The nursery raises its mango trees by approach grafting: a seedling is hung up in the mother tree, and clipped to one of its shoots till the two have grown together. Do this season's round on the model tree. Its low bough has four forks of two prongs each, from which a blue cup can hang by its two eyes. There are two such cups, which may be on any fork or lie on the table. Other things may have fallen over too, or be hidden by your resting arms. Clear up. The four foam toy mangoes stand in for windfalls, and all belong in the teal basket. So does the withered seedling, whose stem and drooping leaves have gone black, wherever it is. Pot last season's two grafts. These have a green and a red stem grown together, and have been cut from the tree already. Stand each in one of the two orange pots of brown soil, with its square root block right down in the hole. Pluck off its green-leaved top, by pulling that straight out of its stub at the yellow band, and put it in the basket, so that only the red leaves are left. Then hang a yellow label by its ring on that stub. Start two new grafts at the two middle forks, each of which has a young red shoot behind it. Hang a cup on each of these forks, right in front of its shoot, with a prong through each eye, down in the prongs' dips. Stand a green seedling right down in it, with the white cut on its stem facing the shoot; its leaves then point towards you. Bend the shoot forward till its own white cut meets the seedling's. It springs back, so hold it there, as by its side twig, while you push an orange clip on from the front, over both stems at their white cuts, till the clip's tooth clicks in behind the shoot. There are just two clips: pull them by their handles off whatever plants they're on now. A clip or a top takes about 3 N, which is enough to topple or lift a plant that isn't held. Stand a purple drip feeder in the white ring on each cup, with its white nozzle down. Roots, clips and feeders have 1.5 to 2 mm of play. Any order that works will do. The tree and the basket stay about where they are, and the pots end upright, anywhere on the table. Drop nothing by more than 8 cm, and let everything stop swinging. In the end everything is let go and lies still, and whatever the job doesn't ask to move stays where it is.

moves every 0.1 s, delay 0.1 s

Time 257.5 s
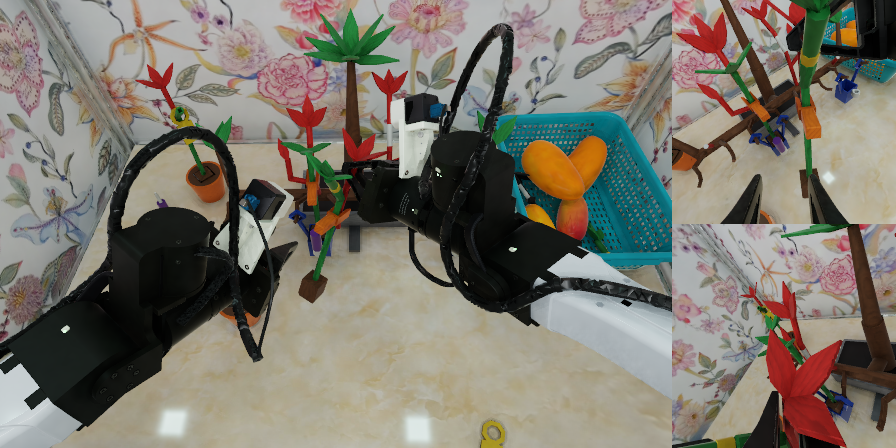C553 R498604348436523574570556543009 L479610326547549573576519438034

R493496503502507510492 L504496501
R498491504503505508492 L504497501
R500488504504503506492 L503498501
R500490503504502505492 L502499501
R501492503503502503492 L502498500
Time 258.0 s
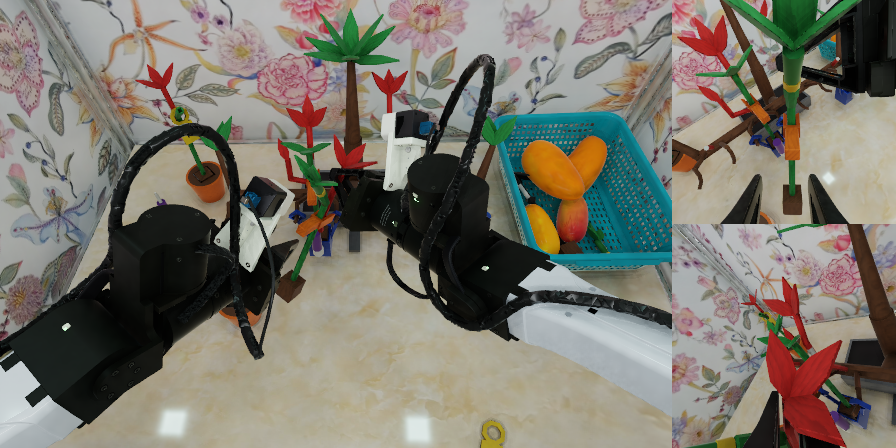C553 R496604348439519577569560540009 L479609326547549573576519438034

R503494503502502501492 L502498500
R502495503 L502498500
R502495503 L502498500
R501494502 L502498500
R501494502 L502498500
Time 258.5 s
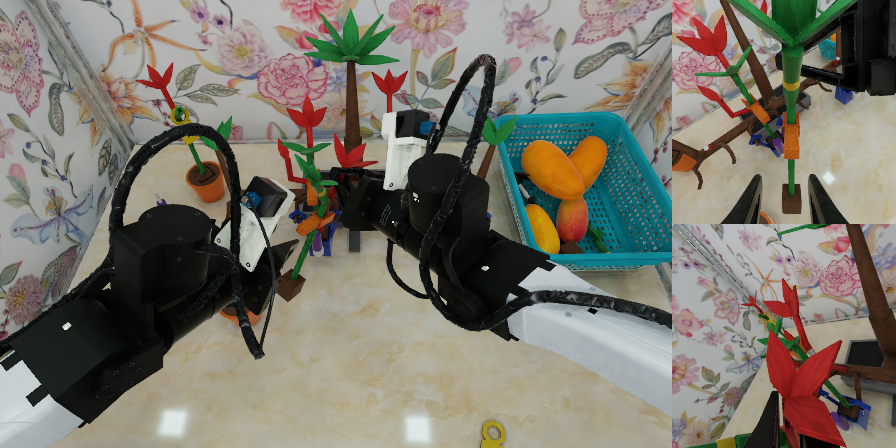C553 R496605349439520577569560540009 L479609326547549573576519438034

R501493502 L502498500
R501493502
R501493502
R501493502
R501493502502501501492
R501493502502501501492
R501493502
R501493502503501501492
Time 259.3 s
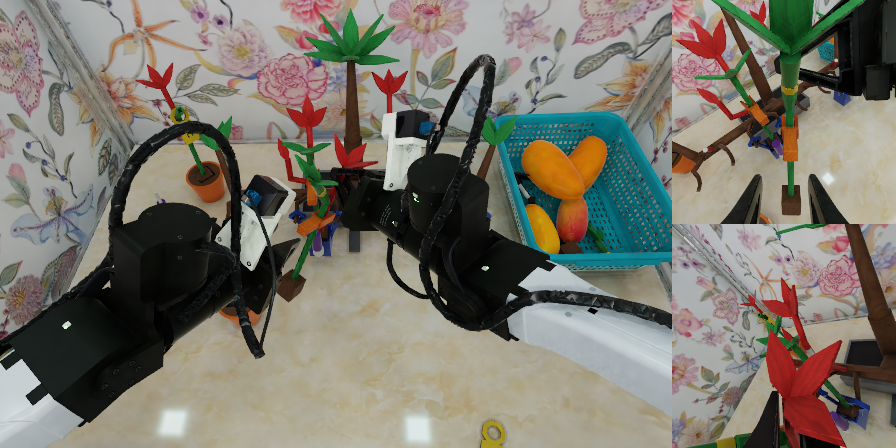C553 R496605349439520577570560539009 L480609326548549573576519438034

R501493502503501502492
R500492501503501501492 L507504506500501498500
R500493501503500501492 L514508512500501496500
R500493501503500501492 L517506519501501495500
R500493501503500501492 L517500523503500495500
R499493501503500501492 L513501521503500497500
R500493501503500501492 L510501520503500498500
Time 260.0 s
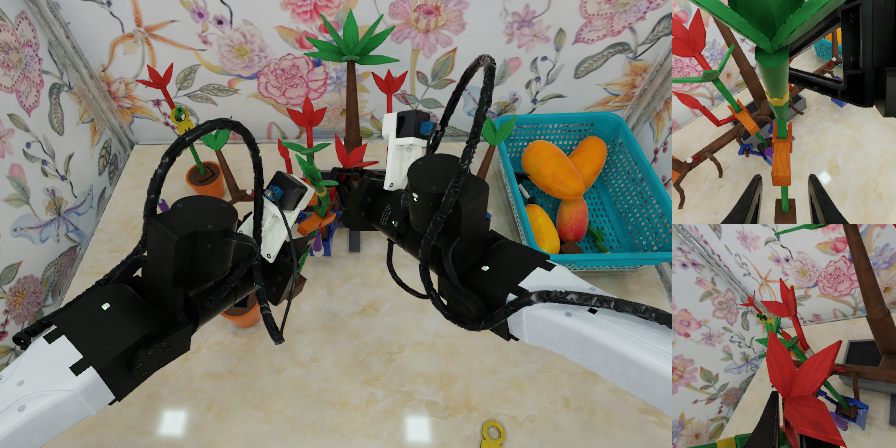C553 R497605349440520577570560539009 L486613331549550571575517436034

R500492501503500501492 L505498514503500498500
R500493501503500501492 L503495508503500498500
R499493501503500501492 L500492505503499498500
R499493501503500501492 L499492505503499498500
R499493501503500501492 L497497503502498499500
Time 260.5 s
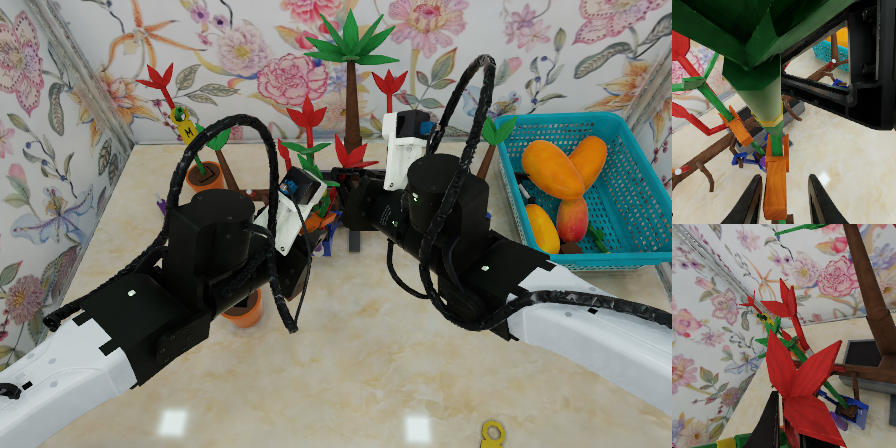C553 R497605349440520577570560539009 L488614333550550571574517435034

R500492501503500501492 L496502501500498500500
R500493501503500501492 L496502501
R500493501503500501492 L496502501
R499493501503500501492 L495502501
R499493500503500501492 L495502501
R499493501 L495502501
R500493501 L496502501
R500493501 L496502501
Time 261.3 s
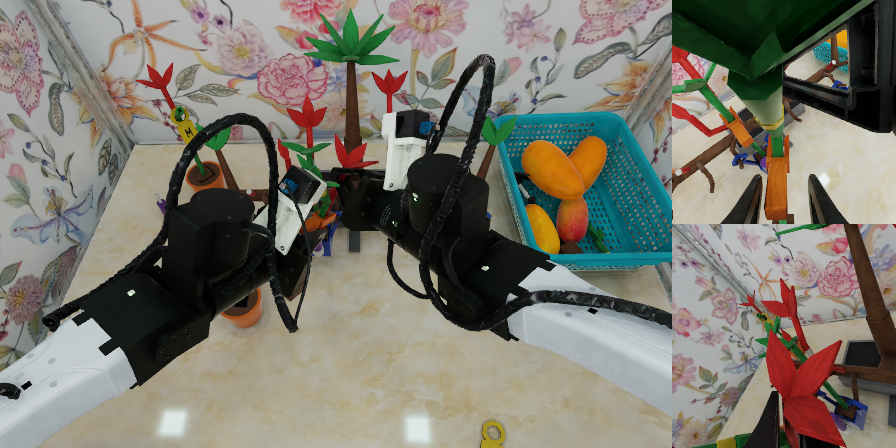C553 R497605349440520577570559540009 L488614333550550571574517435034

R500493501 L496502501
R500493501 L496502500
R500493501 L496502500
R500493501 L496502500
R500493501 L496502500
R500493501 L497502500
R500495500 L497502500
R500496500 L497502500
R500497500 L497502500
R500498500 L497502500
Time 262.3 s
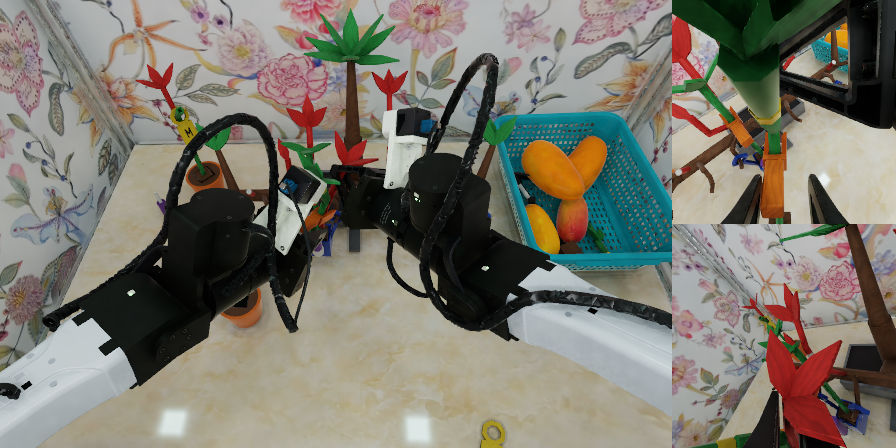C553 R497604349440518578570559541009 L488614333550550571574517435034

R500497500 L497502500
R500498500 L497502500
L498501500
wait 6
R500500500 L497500505503498501500
R500501500499500500492 L494501509505497502500
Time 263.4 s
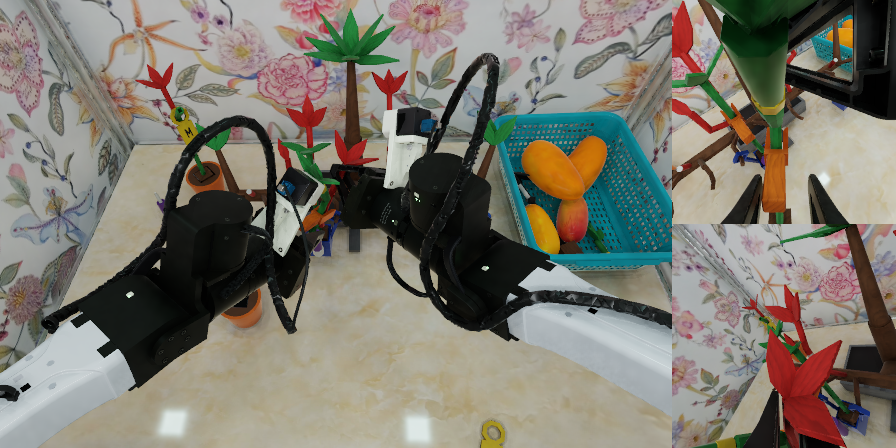C553 R497603349440518578570559541009 L487615333549550571575517436034

L495500509504497502500
L497498507504498502500
L500497505503500502500
L501498503
L503496501501502501500
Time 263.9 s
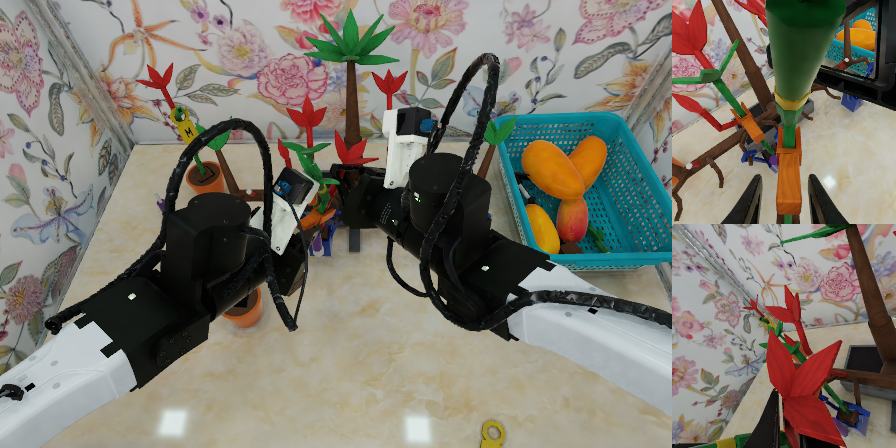C553 R497603349440518578570559541009 L485616335547549574577519439034

L505494499501502500500
L505494499
L505494499
L503494500
L503494500
L503494500
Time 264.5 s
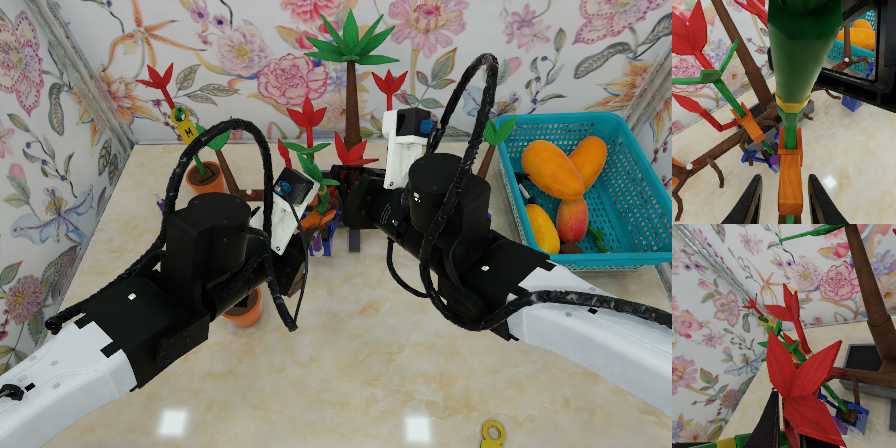C553 R497604349440519578570559541009 L485616335546549574577519439034

L503494500
L503494501
L503494501
L502495501
L502496500
L502496500
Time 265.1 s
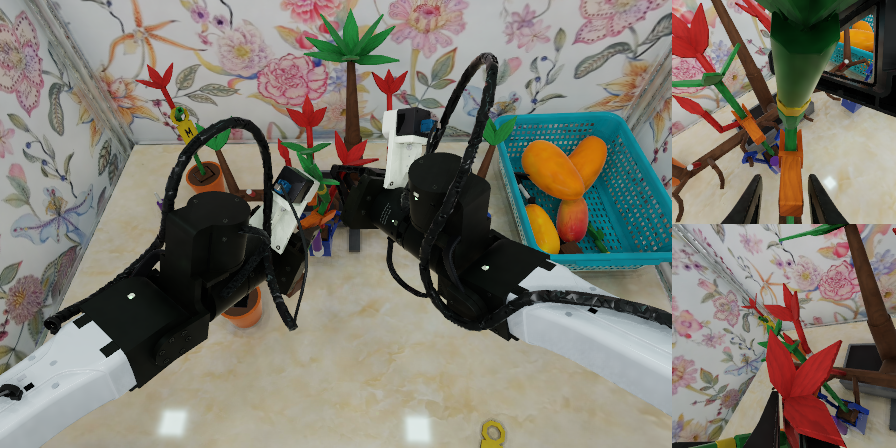C553 R497604349440518578570559540009 L485615335547548574577519439034

L503496500
L502496500
L502496500
L502496500
L502496500
L502496500
L502497500
L502498500
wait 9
L500502500499500500466
